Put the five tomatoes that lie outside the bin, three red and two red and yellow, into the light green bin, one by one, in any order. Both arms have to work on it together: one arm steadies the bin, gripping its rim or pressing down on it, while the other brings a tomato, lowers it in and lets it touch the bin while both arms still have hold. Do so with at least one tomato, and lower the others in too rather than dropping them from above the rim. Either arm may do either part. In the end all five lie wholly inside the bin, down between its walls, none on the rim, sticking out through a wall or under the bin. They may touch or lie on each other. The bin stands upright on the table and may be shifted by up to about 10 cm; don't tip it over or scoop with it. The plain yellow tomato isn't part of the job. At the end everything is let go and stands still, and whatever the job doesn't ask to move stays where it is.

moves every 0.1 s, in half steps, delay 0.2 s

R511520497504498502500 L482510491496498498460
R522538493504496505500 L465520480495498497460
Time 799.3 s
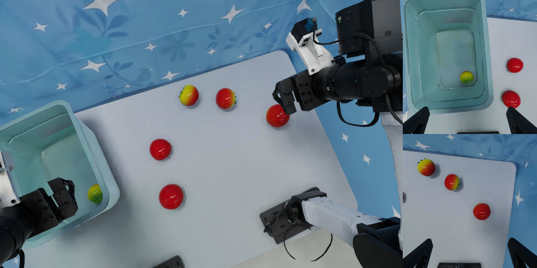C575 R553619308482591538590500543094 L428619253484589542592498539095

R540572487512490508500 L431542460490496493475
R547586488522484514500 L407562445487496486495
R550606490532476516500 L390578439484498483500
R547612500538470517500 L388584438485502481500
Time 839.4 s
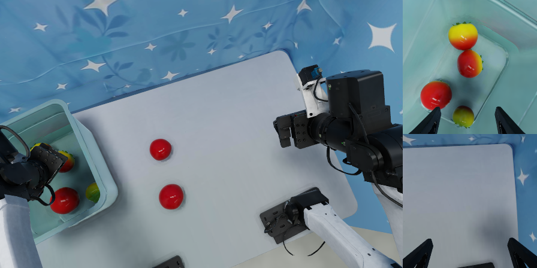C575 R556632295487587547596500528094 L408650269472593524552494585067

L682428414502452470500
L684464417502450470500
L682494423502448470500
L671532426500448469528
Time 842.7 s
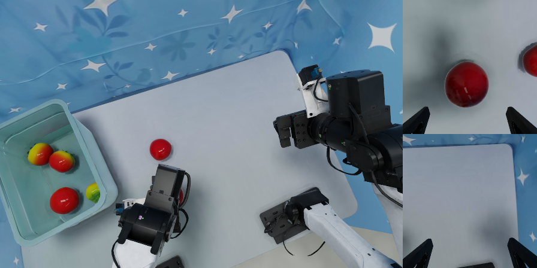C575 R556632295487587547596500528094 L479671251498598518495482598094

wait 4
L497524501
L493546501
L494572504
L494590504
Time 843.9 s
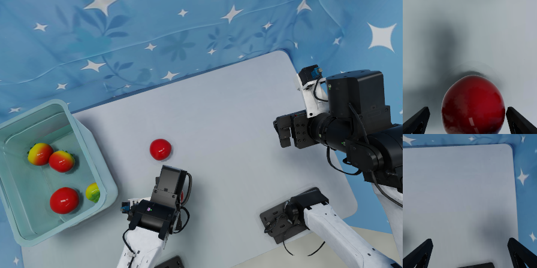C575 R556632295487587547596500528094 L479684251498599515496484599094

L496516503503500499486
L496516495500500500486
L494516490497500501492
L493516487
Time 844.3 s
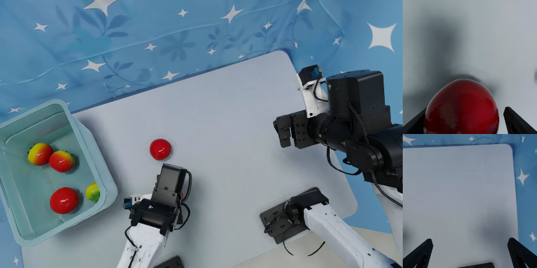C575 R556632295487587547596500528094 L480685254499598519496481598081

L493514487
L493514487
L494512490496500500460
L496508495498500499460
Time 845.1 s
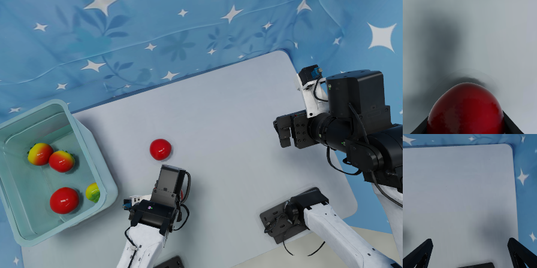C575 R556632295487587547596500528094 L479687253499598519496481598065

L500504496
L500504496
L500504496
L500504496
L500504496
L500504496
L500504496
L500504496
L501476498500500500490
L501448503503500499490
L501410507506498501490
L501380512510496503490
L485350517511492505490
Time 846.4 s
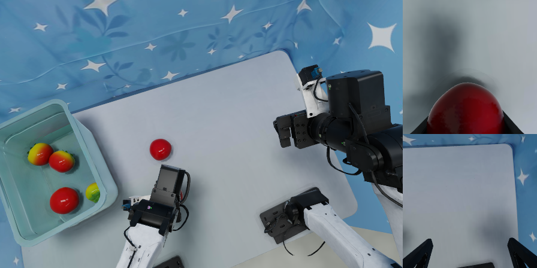C575 R556632295487587547596500528094 L479683252498599517496483598065

L467340512506488510490
L435342512501482512490
L410352508498478512490
L388368508497478510490
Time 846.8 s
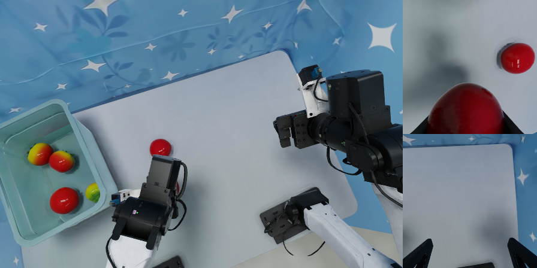C575 R556632295487587547596500528094 L476659259496597526491474596065

L380382506495482509490
L369400509497484505490
L367410513499488502490
L363440517500488500490
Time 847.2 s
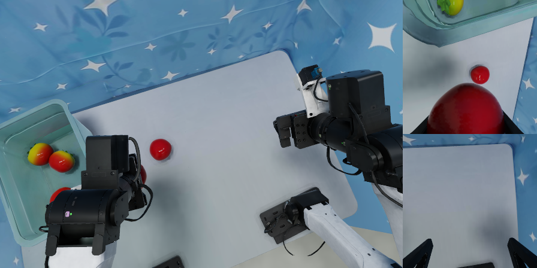C575 R556632295487587547596500528094 L458641264488596526477472593065

L361462525502490496490
L365500534503492495490
L366524546505492494490
L387558563507492495490
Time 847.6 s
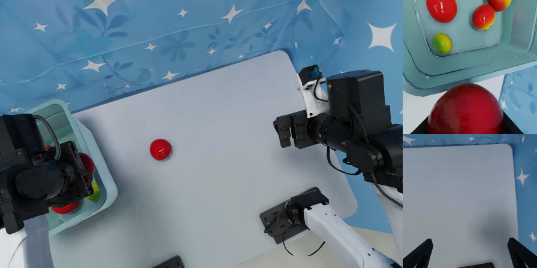C575 R556632295487587547596500528094 L428634267484596522462473589065

L398578580509492496490
L421594597513492497490
L433604605516490499490
L453604609516488504490
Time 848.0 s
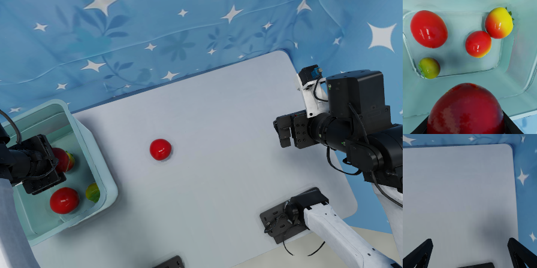C575 R556632295487587547596500528094 L410650274488598517455480587065

L469608603516486504490
L486596592513486505490
L498582582512490506490
L496562570514492507490
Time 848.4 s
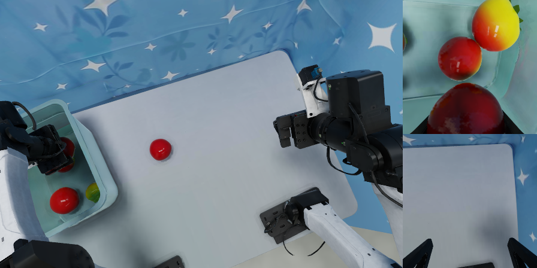C575 R556632295487587547596500528094 L404671286489598517450479584065

L487556556512492506490
L484544544510494507490
L488534537510496507490
L494528524508496506490
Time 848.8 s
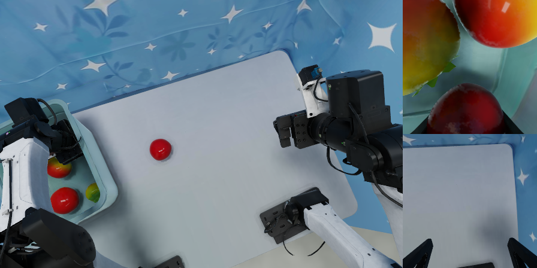C575 R556632295487587547596500528094 L405681293488597520449477583065

L499524515507496504490
L499514515505496503490
L502510514505498503490
L502510514
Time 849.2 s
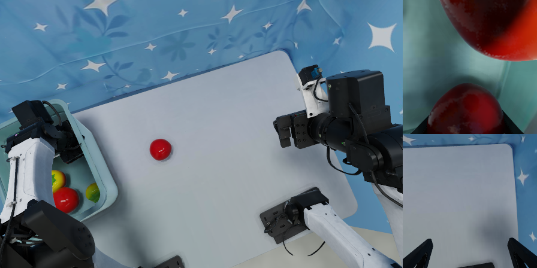C575 R556632295487587547596500528094 L403685294486597521449474582065

L504510513
L504510513
L505510512
L503510511
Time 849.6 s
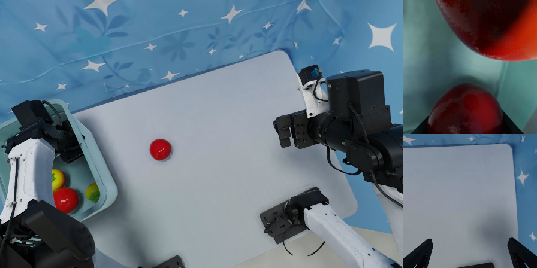C575 R556632295487587547596500528094 L403685295485596522449473582065

L503510511
L501496507
L500484504505498503490
L502488505504498502514
L503494504502498501512
L504462502504498502510
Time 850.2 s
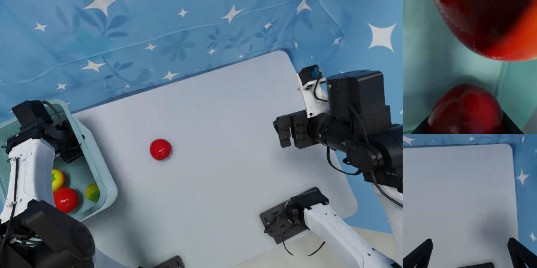C575 R556632295487587547596500528094 L403686295485596523449473582065

L504430502507498504500
L505398496507500504500
L502368492509500505500
L502332483511504505500
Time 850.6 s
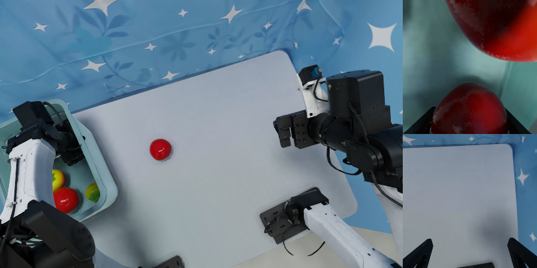C575 R556632295487587547596500528094 L404685293487597520449476582076

L504318466510510503500
L529312452504518500500
L555312445499522497500
L595328447495526497500
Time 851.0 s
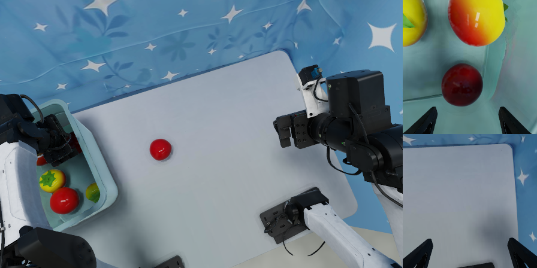C575 R556632295487587547596500528094 L403665291485596524451472582076

L623342449491526495500
L654386458488524494500
L669422470486522493500
L674476482484514492519
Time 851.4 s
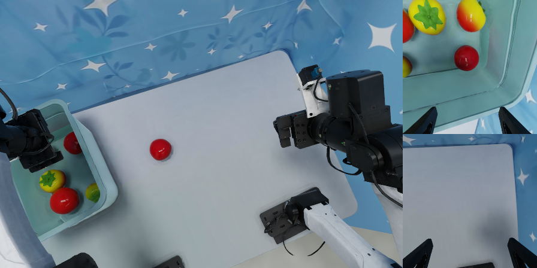C575 R556632295487587547596500528094 L413641285487596524460472587076

L668510492484508492519
L658548503481502493510
L648570509480498492500
L630586518485494494500
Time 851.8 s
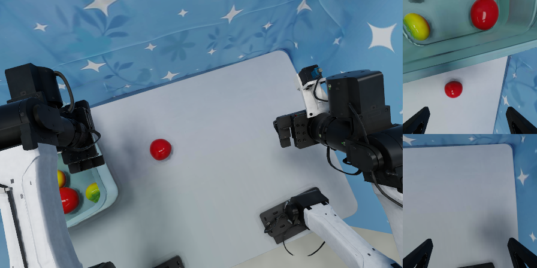C575 R556632295487587547596500528094 L445641285496599513473486595094

L619604523487494495500
L591616524490492497500
L565616527496492498500
L536588525503490499500
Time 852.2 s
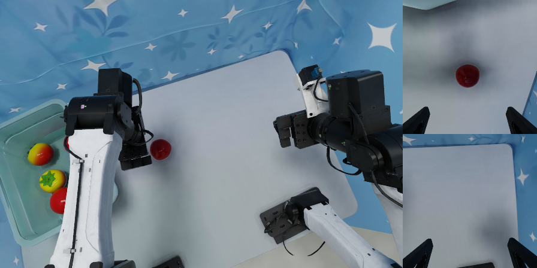C575 R556632295487587547596500528094 L465658285498600502476498597094

L518560527507490499500
L510528525510492498500
L509510518508494497500
L510502512505496498500
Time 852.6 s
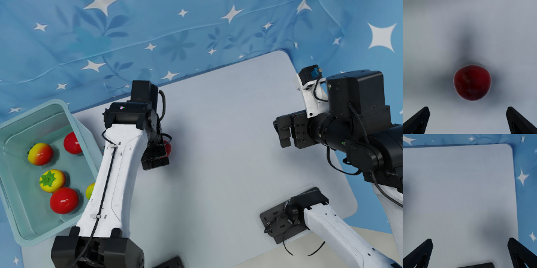C575 R556632295487587547596500528094 L469671287498600500474500597094

L511498505
L510498503
L509498500
L510496498
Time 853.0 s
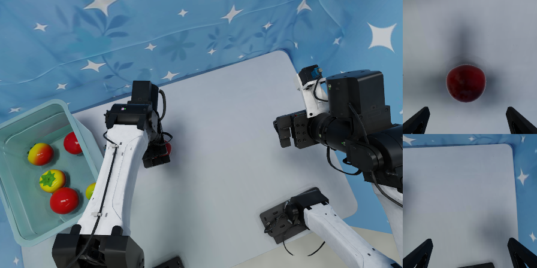C575 R556632295487587547596500528094 L469672289499600503474497596094

L510496498
L507498499
L505498498
L505498498
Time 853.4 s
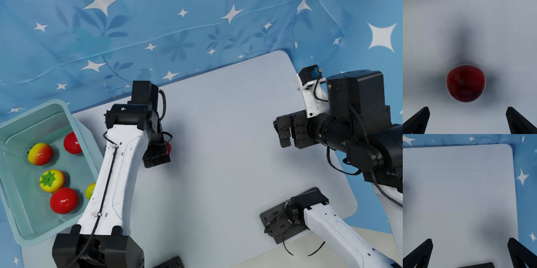C575 R556632295487587547596500528094 L469672289499600503472497596094

L503498499
L503498499
hold
hold
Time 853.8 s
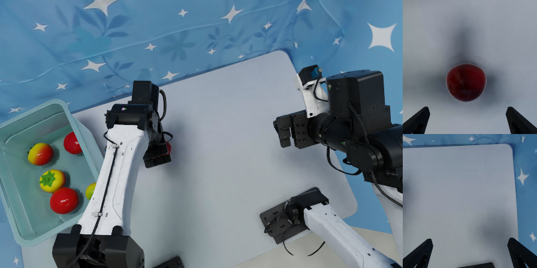C575 R556632295487587547596500528094 L469672288499600503471497596094

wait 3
L496520498
L492544494
L491570495
L493582501
L495570513506502501500
L496562516506502501500
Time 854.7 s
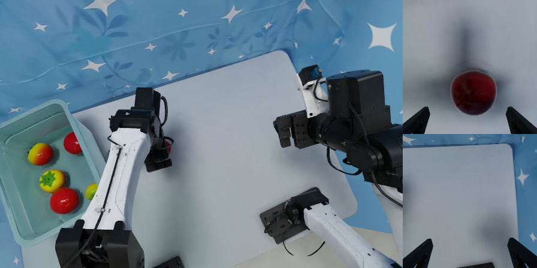C575 R556632295487587547596500528094 L469680286499600500471499596094

L496542516506502501500
L495528513
L495518509504502500486
L494514504502502501486
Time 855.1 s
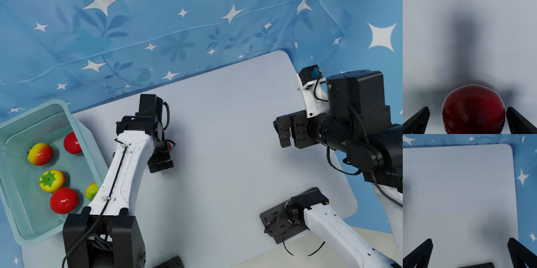C575 R556632295487587547596500528094 L469686287499600502471498596094

L496514500499502502492
L496512498
L494512499
L494512499
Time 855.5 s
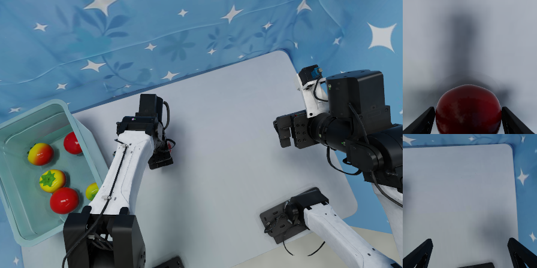C575 R556632295487587547596500528094 L469687288499600503472497596081

L496508498499502502460
L496504498500500500460
L496500498500500500460
L496500498500500500460
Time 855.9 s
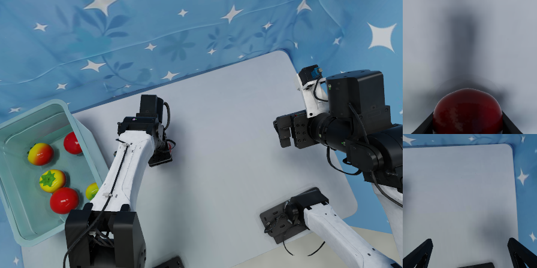C575 R556632295487587547596500528094 L469688288499600503473497596062

L496500498500500500460
L498500499500500500460
hold
hold
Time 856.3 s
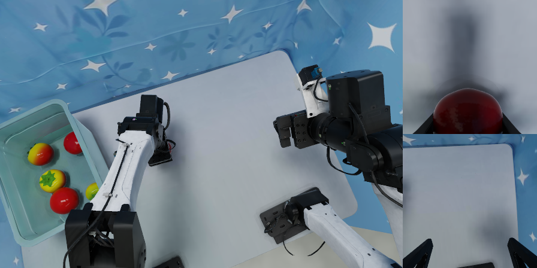C575 R556632295487587547596500528094 L469688288499600503473497596061

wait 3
L496468503504498500490
L496436507506498501490
L491398504507496504490
L488364505511494505490
L473322504515488510490
L458304490515484514490
L431304471516476517490
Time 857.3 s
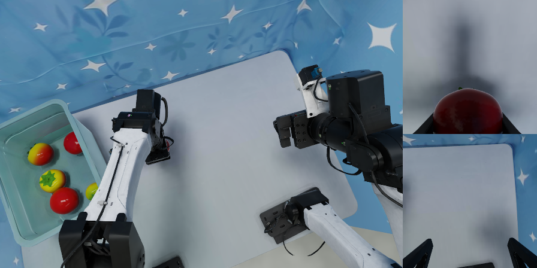C575 R556632295487587547596500528094 L468678289498600504472495596061

L412316452513472518490
L391334437512468515490
L379346433515466514490
L368374430514466512490
